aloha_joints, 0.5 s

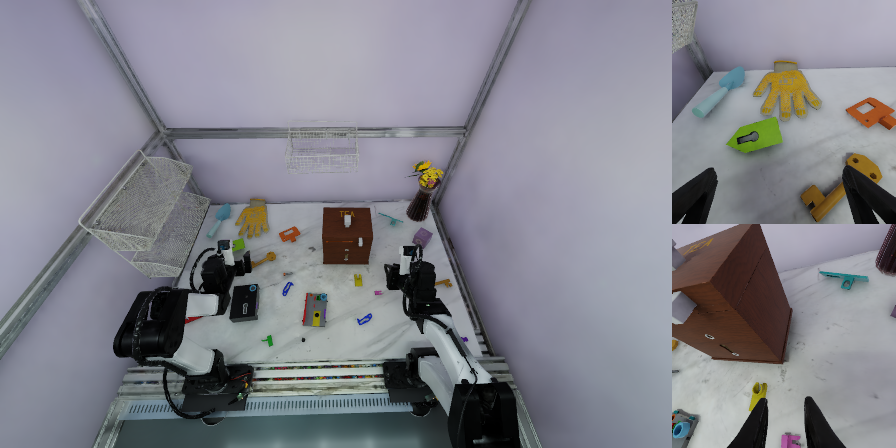R joints 1 53 22 1 -14 10, 306 -252 143, 83 27 -49, 14 -95 -28, 26. L joints 2 91 23 49 -1 3, 398 320 101, 94 5 -35, 4 -100 -4, 96. Camera -109 -49 904, 63 -2 -78, -3 -100 0
[0.042, 1.596, 0.394, 0.853, -0.017, 0.049, 1.00, 0.014, 0.927, 0.386, 0.016, -0.253, 0.180, 0.28]

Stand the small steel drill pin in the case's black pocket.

[0.042, 1.596, 0.394, 0.853, -0.017, 0.049, 1.00, 0.666, 1.249, 0.819, -0.775, -0.016, 0.715, 0.27]
